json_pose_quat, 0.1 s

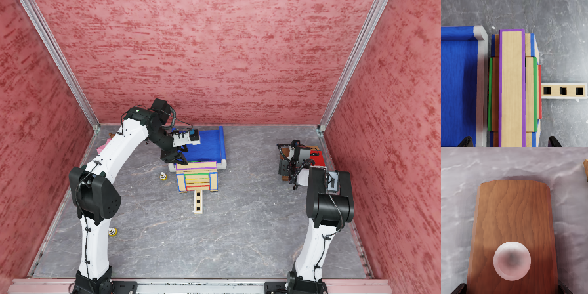R 492 -369 19, 70 -6 -71, -9 -100 0, 66. L 408 68 191, 5 -52 -85, -100 -6 -1, 56. Camera -126 -62 893, 64 0 -77, 0 -100 0
{"right": {"position": [0.492, -0.369, 0.019], "rotation": [0.017, 0.923, -0.040, 0.383], "gripper": 0.066}, "left": {"position": [0.408, 0.068, 0.191], "rotation": [0.182, 0.700, -0.659, 0.204], "gripper": 0.056}}

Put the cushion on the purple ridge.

{"right": {"position": [0.493, -0.366, 0.047], "rotation": [0.016, 0.923, -0.038, 0.383], "gripper": 0.060}, "left": {"position": [0.405, 0.090, 0.192], "rotation": [0.194, 0.699, -0.646, 0.239], "gripper": 0.057}}
